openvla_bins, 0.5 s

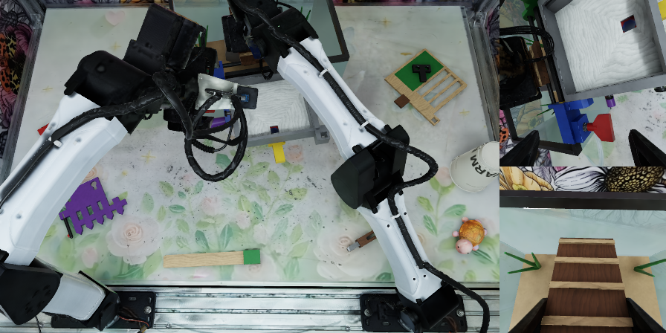R 2 -289 821, -11 -41 91, 98 -18 4, 72. L -69 -128 682, 36 -13 92, -12 98 19, 87. Camera 844, -2 -34 -94

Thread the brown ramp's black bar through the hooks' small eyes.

129 128 128 125 128 127 236 128 128 128 128 128 128 236
